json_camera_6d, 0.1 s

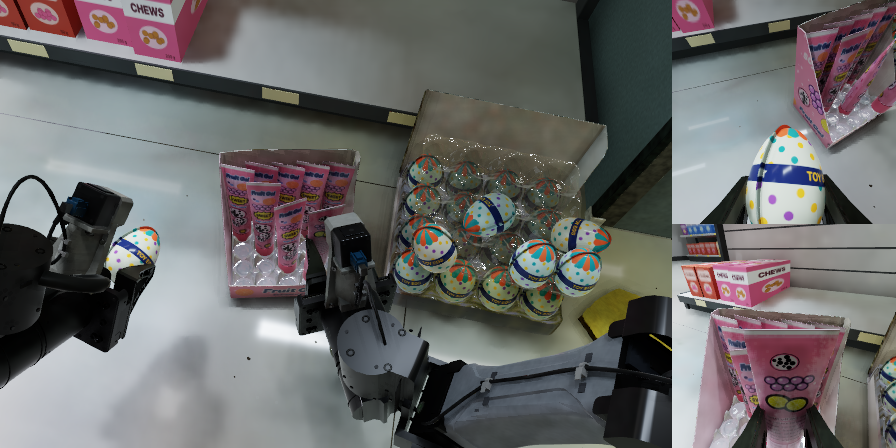R -15 21 640, -30 -77 56, 95 -20 23, 26. L -217 41 596, 29 -33 90, 90 41 -14, 49. Camera 700, 10 -51 -86
{"right": {"position": [-0.015, 0.021, 0.640], "rotation": [0.063, -0.606, -0.793, 0.953, -0.200, 0.228], "gripper": 0.026}, "left": {"position": [-0.217, 0.041, 0.596], "rotation": [0.327, -0.850, -0.412, 0.900, 0.413, -0.138], "gripper": 0.049}}

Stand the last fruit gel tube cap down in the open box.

{"right": {"position": [-0.012, 0.018, 0.647], "rotation": [0.065, -0.606, -0.793, 0.960, -0.180, 0.216], "gripper": 0.020}, "left": {"position": [-0.217, 0.041, 0.597], "rotation": [0.327, -0.851, -0.411, 0.901, 0.412, -0.136], "gripper": 0.042}}
